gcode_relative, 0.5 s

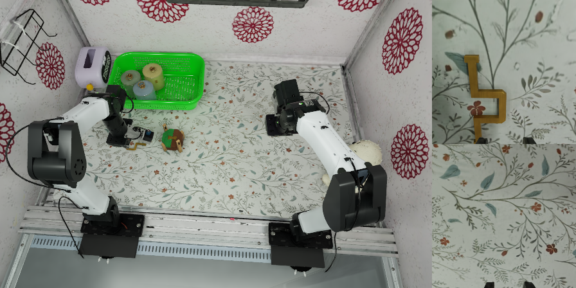R 319 -216 151, 38 7 -92, 16 -99 -1, 22. L 283 308 56, 0 0 -100, -100 5 0, 28. Camera -164 -44 912, 48 3 -88, 6 -100 0

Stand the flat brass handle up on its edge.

T2 G91 G1 X0.4 Y1.2 Z-17.9 A0.0 B0.0 C0.0 S28.2
